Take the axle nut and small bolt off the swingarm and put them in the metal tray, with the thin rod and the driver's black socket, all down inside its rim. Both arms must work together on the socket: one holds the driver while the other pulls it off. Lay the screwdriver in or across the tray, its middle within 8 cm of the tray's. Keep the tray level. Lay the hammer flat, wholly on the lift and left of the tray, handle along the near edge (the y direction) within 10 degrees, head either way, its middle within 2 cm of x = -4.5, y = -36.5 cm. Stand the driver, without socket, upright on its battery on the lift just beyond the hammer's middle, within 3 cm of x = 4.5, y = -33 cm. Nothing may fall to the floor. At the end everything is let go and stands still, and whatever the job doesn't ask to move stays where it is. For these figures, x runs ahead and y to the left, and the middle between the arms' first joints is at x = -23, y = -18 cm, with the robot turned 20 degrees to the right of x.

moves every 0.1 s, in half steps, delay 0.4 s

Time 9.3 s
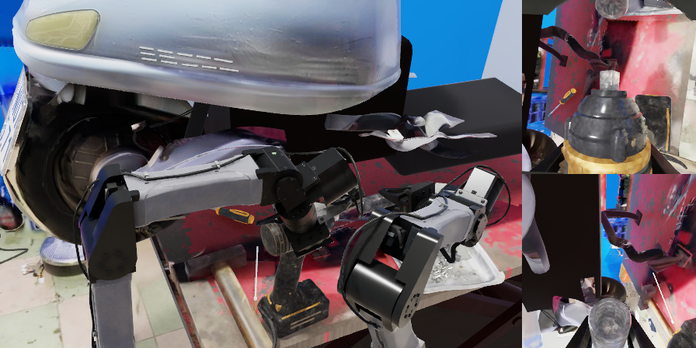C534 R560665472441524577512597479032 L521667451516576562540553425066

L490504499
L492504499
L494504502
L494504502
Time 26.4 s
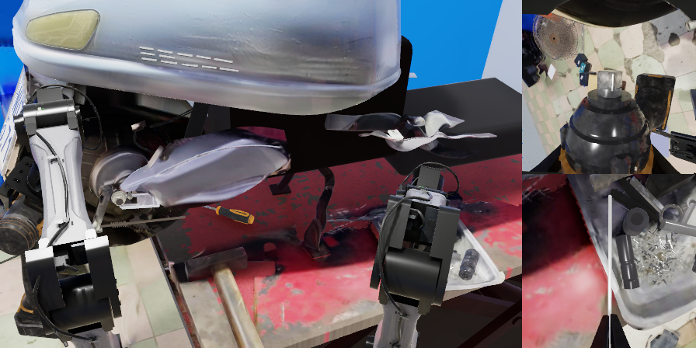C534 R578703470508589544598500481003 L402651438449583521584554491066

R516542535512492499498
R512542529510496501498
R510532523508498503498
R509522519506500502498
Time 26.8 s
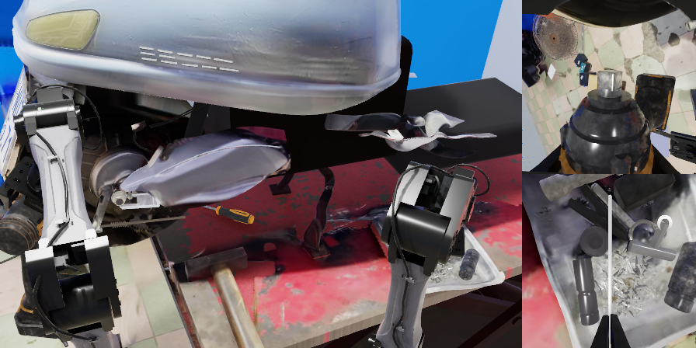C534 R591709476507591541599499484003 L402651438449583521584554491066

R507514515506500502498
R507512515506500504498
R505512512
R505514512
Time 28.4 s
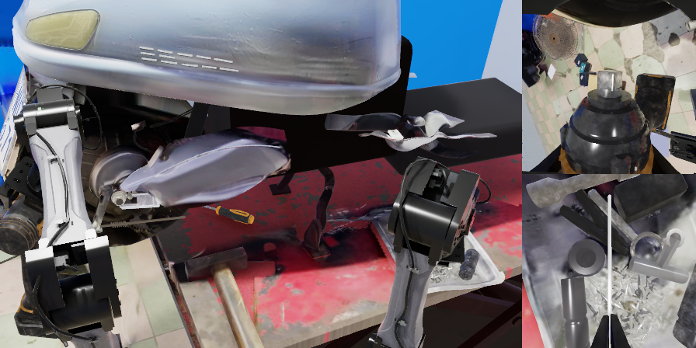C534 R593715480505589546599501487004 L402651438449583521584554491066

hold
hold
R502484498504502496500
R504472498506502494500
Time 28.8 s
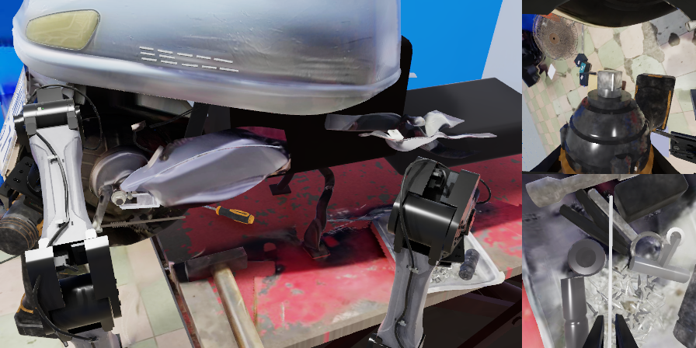C534 R593715480505589546599501487012 L402651438449583521584554491066

R500446498515502491500
R498420498521502485500
R461418489519496487500
R423434479513490493500
R378470466502484502540
R355494452493484508540
R347508444489486509540
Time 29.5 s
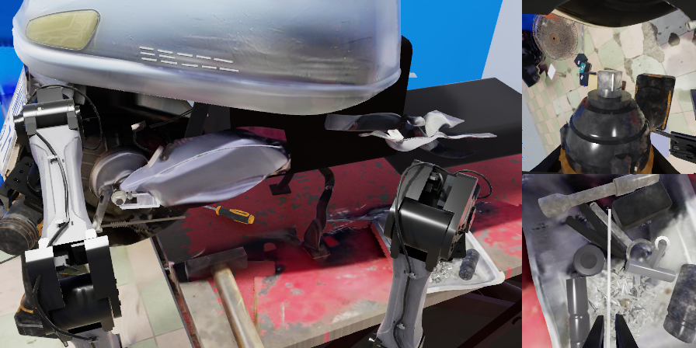C534 R593709481509586551599497487012 L402651438449583521584554491066

R350510442489490509525
R356508442489492507516
R359508444489494507500
R363506445489496507500
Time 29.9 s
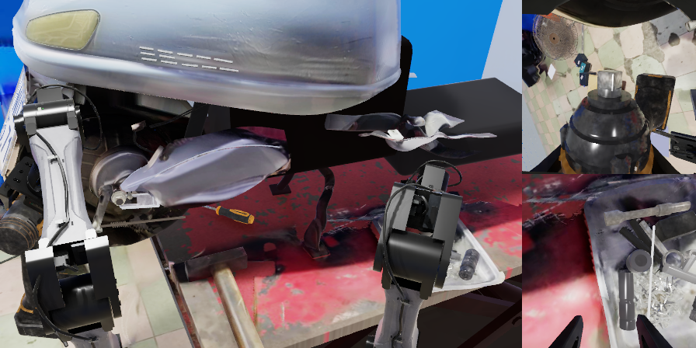C534 R574702479503583556600496500056 L402651438449583521584554491066

R370506443490496505500
R374506443490498505500
R375502446492500505500
R377502450492500503500
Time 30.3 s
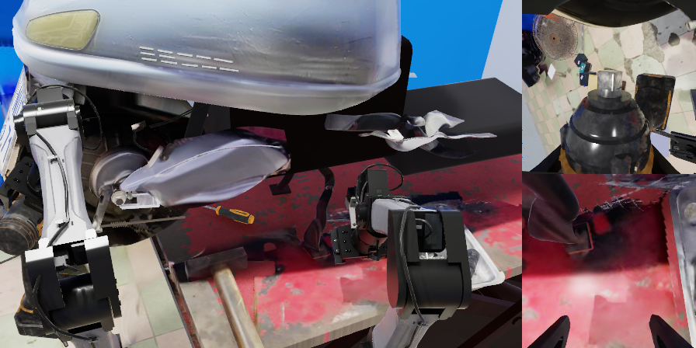C534 R547703473492585552599500515076 L402651438449583521584554491066

R375500457494500504500
R376500464496500504500
R376502466498500504500
R391508475500502504500
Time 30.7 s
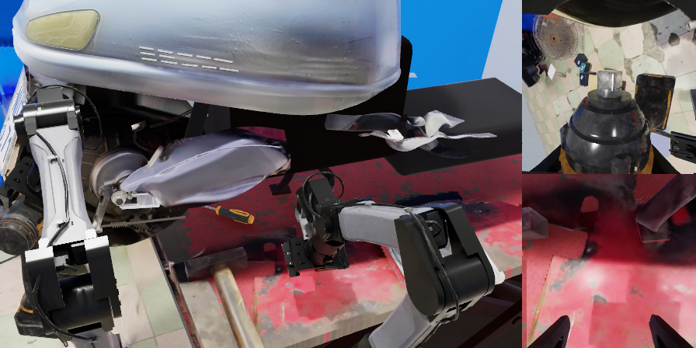C534 R521704464483587546596504527076 L402651438449583521584554491066

R403512483502504504500
R430508497506506506500
R446502504508506507500
R467492512508508507500
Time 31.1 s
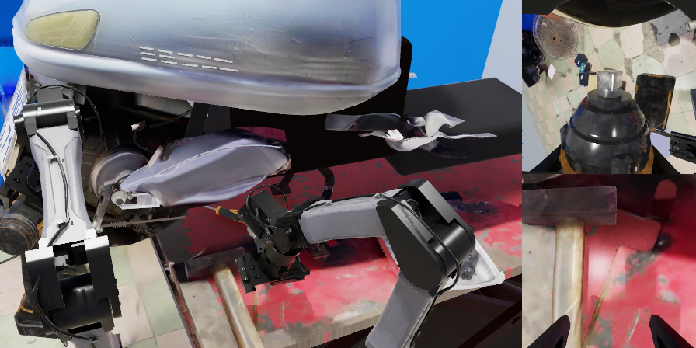C534 R499707455478589539593506536076 L402651438449583521584554491066

R479486515508508507500
R487484515508508507500
R491484511508506505500
R493486512508506505500
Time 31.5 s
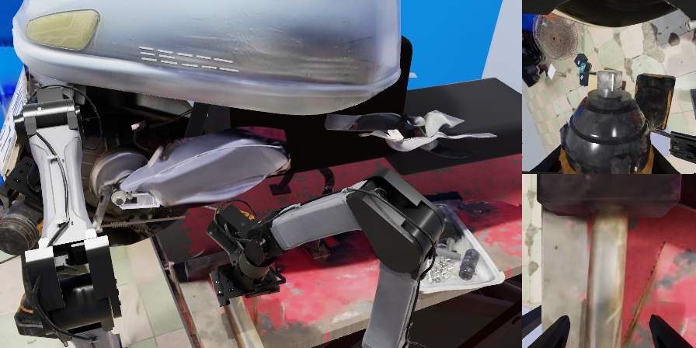C534 R489712452478590537592507538076 L402651438449583521584554491066

R493486512508506503500
R493488510506504502500
R494488506
R498494504
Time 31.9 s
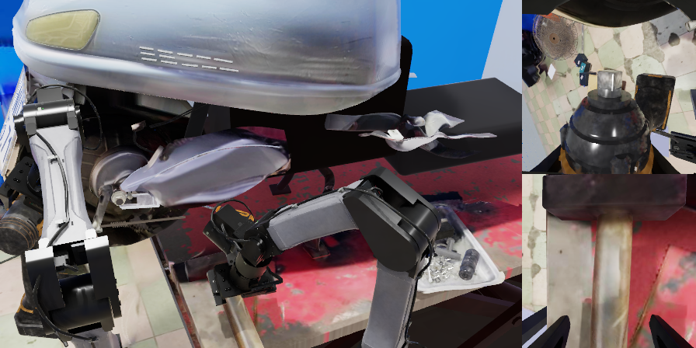C534 R487711452477590538593508537076 L402651438449583521584554491066

hold
hold
hold
R498512504498500496500
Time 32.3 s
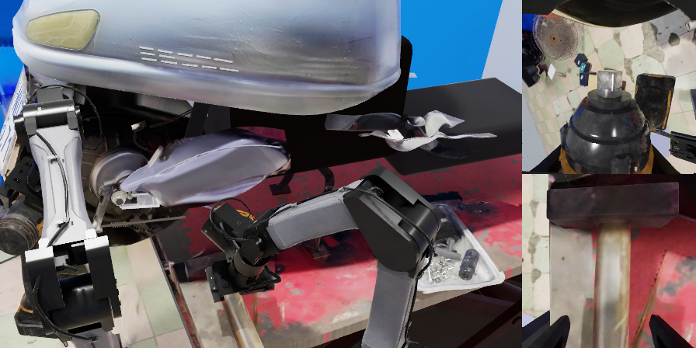C534 R486710453477589540593508535076 L402651438449583521584554491066

R497526508495502492500
R495546512491502487500
R499560512489502483500
R503558508489502485500
R505548508491502487500
R503528508494502494500
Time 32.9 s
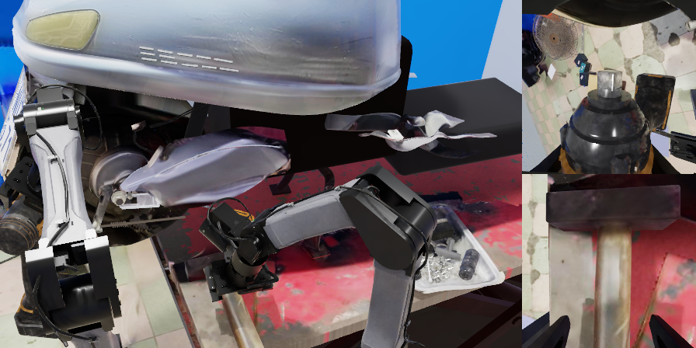C534 R486711454479589540594507535076 L402651438449583521584554491066

R504514506
R506508504498502498460
R508508503498502496460
R508508503498502496460
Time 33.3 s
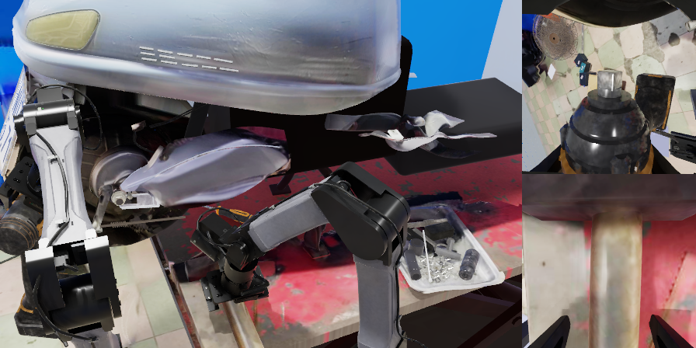C534 R485719455485592536594502534076 L402651438449583521584554491066

R504508502496500500460
R504508500496500500460
R504508500496500500460
R502508500
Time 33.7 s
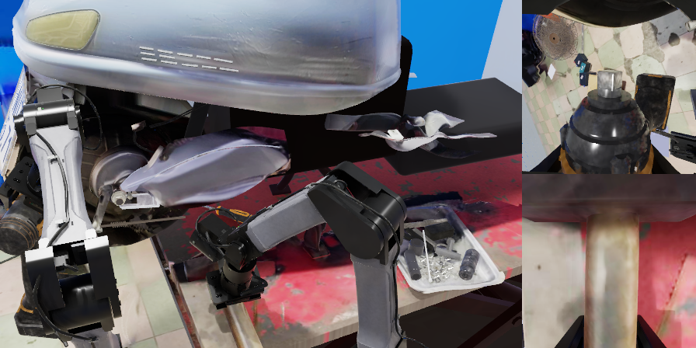C534 R485720456487592536594500534045 L402651438449583521584554491066

R502508500
R504508498
R504508498
R504506498
R504506498
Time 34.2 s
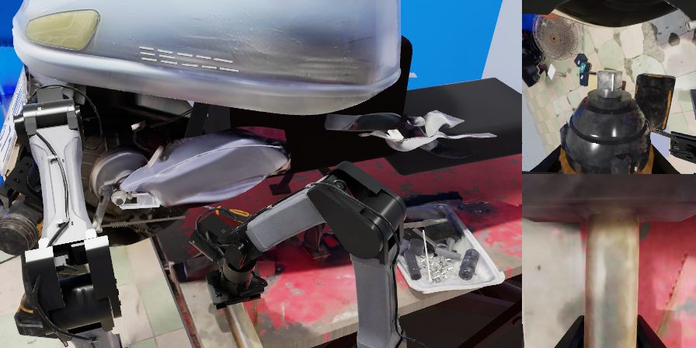C534 R485720456487592536594500534045 L402651438449583521584554491066

R502506496
R502506496
R502506496
R504506496
R504506496
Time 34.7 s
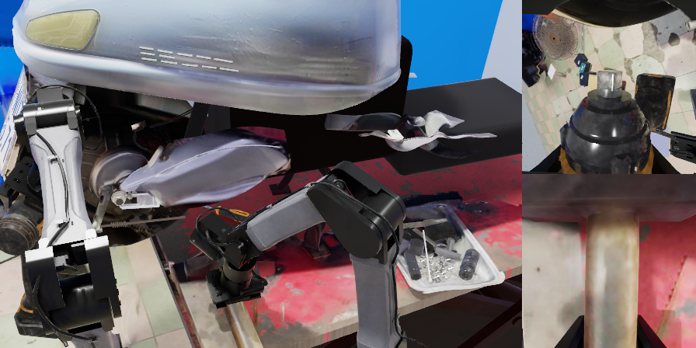C534 R485720456487592536594500534045 L402651438449583521584554491066

R504506496
R504506496
R504492494
R507478490
R509450487
R511424481
R526406478500516500490
R538390478504532502490
R553382488512548507490
R560378502517558509490
R563380516523562510490
R566386529528566508490
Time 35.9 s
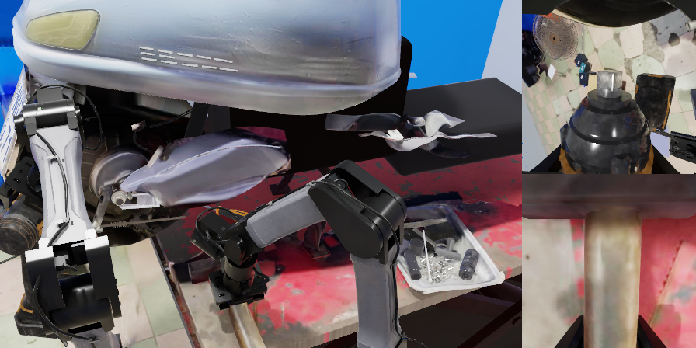C534 R488719453492595529595499531045 L402651438449583521584554491066

R572396533530568506490
R576400533530566504490
R576402533530566504490
R580406533530564502490
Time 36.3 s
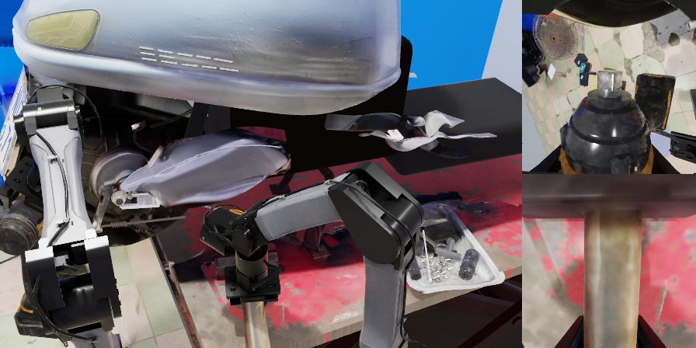C534 R498714448501597525600497507045 L402651438449583521584554491066

R584412534528564500490
R584416532528562498490
R584422534528562496490
R584426534526560496490
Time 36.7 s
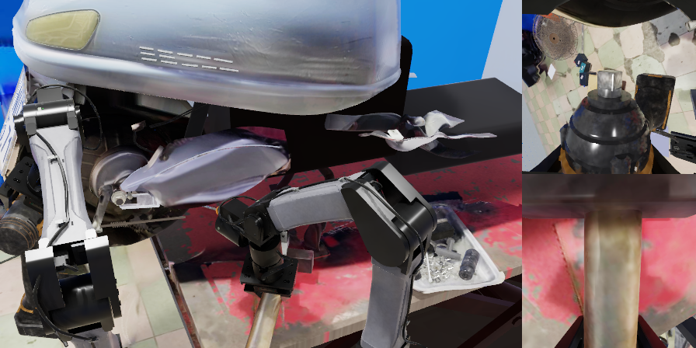C534 R508711451510597524596496474045 L402651438449583521584554491066

R584434540526560494490
R583442542525560492490
R579456543525558490490
R577472545521558485490
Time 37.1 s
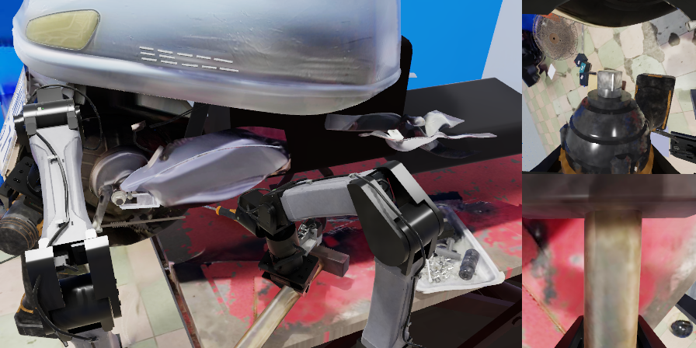C534 R519710454518596520583496444045 L402651438449583521584554491066

R567490543517554483490
R557502542517550485490
R537496539521532487490
R524490534523518488490
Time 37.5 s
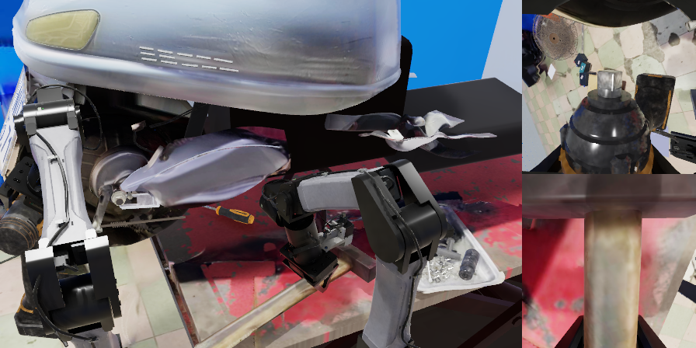C534 R530710458523596515561498421045 L402651438449583521584554491066

R514486525521506487490
R517492513517502485490
R522494503513498483490
R522494499509498483490
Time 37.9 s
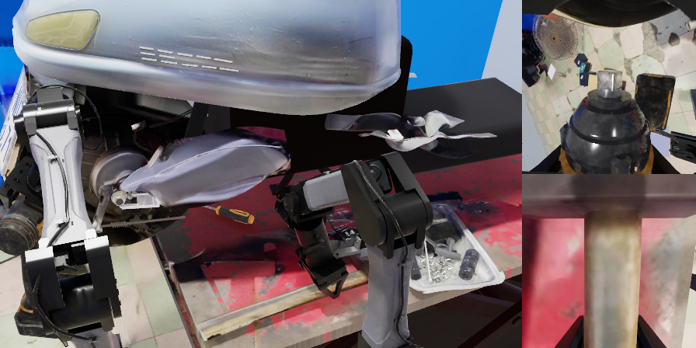C534 R537718462528596507539496408045 L402651438449583521584554491066

R522500499509498483490
R522506497507498482490
R522506497507498482490
R522506495507498482490
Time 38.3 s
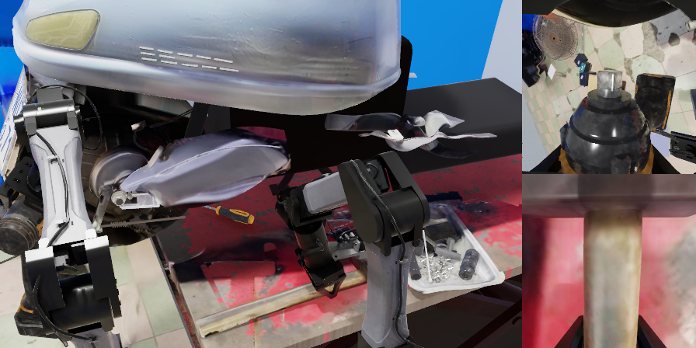C534 R536720465527596511537500407045 L402651438449583521584554491066

R520506495507498482490
R520506495507498482490
R522506495507498482490
R522506497507498482490
R522506495507498482490
R522506495507498482490
R522506495507498482490
R522506495507498482490
R520506495507498482490
R520506495507498482490
R522506495507498482490
R522494495507498482490
R522484495507498482490
R522476495507498484490
R522468495505496486490
R520468493503494492490
R518468495502494500490
R518474495502494500490
R515478493502494498490
R511486491502494496490
R509492489504494496490
R509498491504494496490
R511506487502494494490
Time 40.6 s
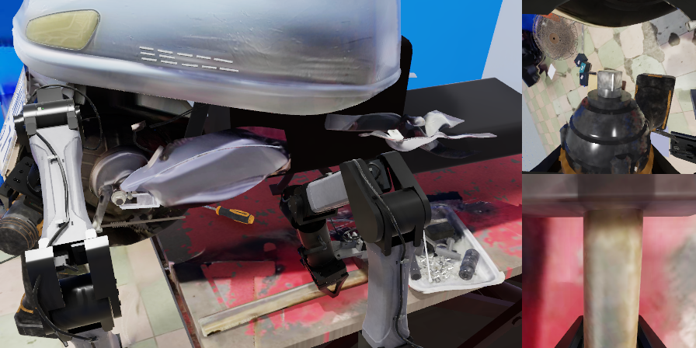C534 R538720465525596510537500407045 L402651438449583521584554491066

R511506487502494494490
R511506487502494494490
R511506487500494494490
R511506487500494494490
R511504487500494494490
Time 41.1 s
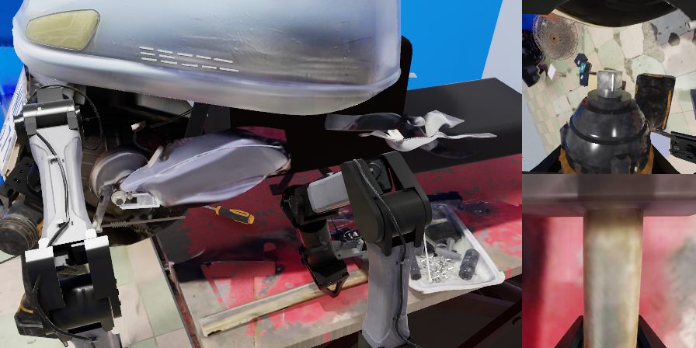C534 R538720465525596510537500407045 L402651438449583521584554491066

R511506487500494494490
R511506487500494494490
R511506487500494494490
R511504487500494494490
R511504487500494494490
R511504487500494494490
R511506487500494494490
R511506487500494494490
R511494487500494496490
R511484485500494496490
R509472485
R509458483500496498490
R509448485
R509438485
R509438485
R507438486
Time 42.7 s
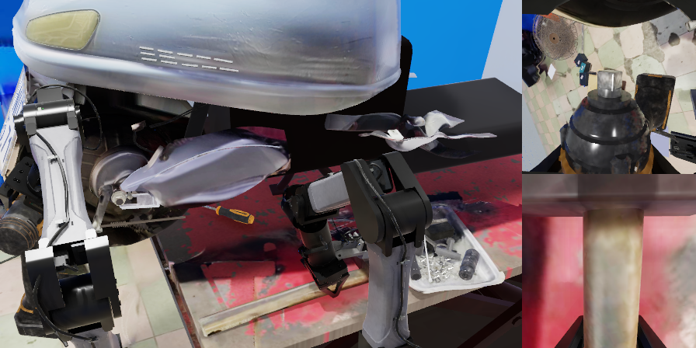C534 R538720465525596511537501407045 L402651438449583521584554491066

R507438488504496496490
R507438488504496496490
R507438488504496496490
R507438488504496496490
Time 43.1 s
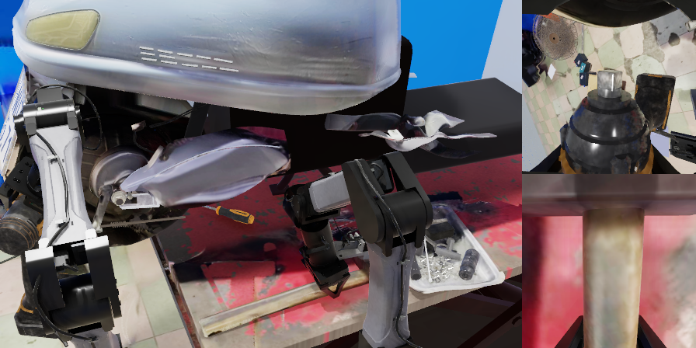C534 R538720465524597509537500407045 L402651438449583521584554491066

R509442491506496496490
R508450497508498497490
R510464499506498494490
R510482499502498494490
R508494499500498494490
R506500500
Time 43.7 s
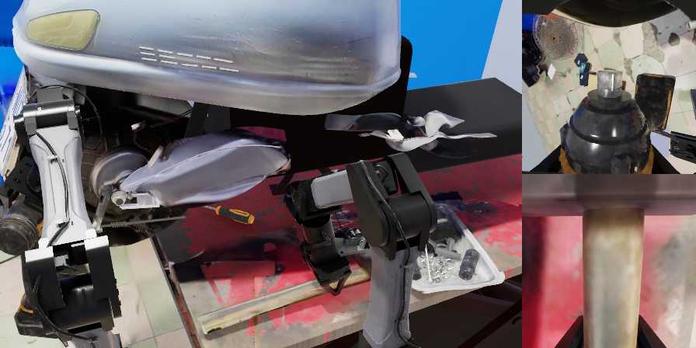C534 R538716463522597509537500407045 L402651438449583521584554491066

R504500504
R502500506
R500500504
R498500504
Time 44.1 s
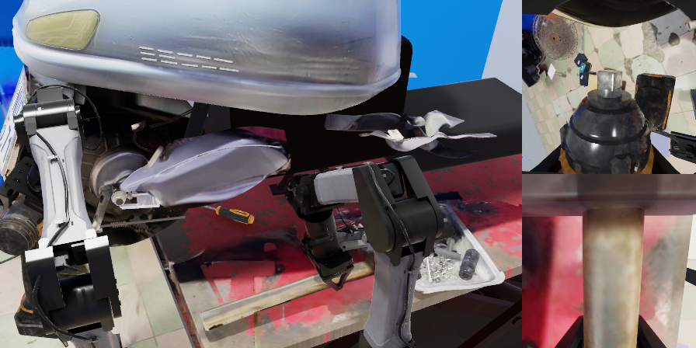C534 R539712463523597510538500407045 L402651438449583521584554491066

R498502504
R498502504
R498502504
R498502504
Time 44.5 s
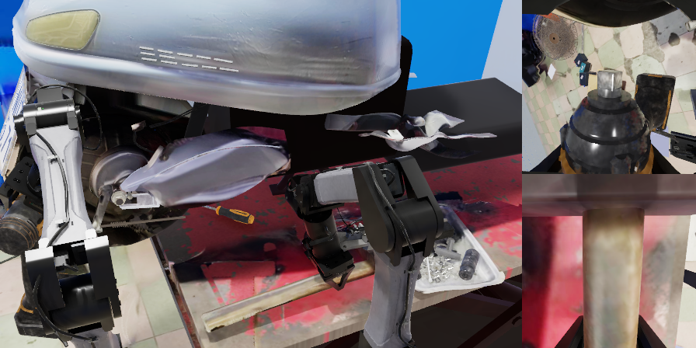C534 R539712463524596510538500408045 L402651438449583521584554491066

R498502504
R498510504
R498520504
R498530504
R500540502
R500546494
R503550490
R503550490494500498490
R503550490494500496490
R503544490492500495490
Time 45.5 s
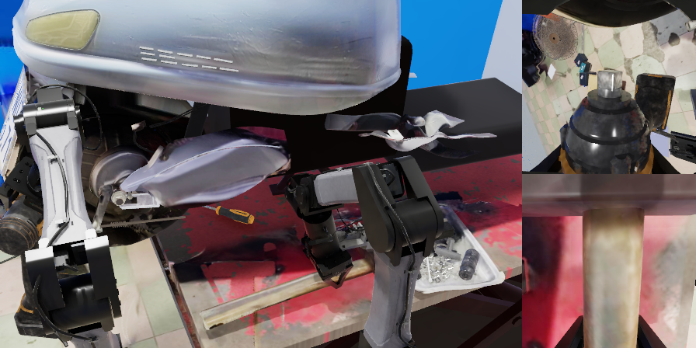C534 R538713465523596514538504408045 L402651438449583521584554491066

R503538492492500497490
R503534490492502497490
R503532490494502498490
R505532488492502497490
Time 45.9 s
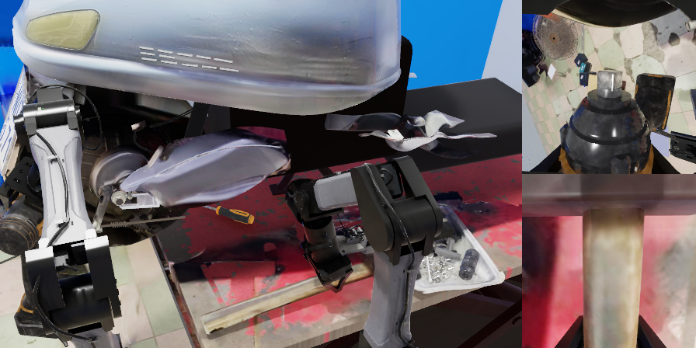C534 R539716465523596514538505408045 L402651438449583521584554491066

R505532488492500497490
R505528488492500497490
R503518490
R502508494
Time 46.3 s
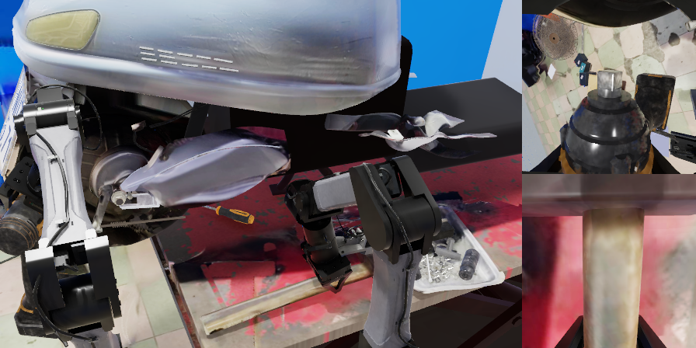C534 R538717465523596515538505408045 L402651438449583521584554491066

R500504496
R500504496
R500504496
R500504496
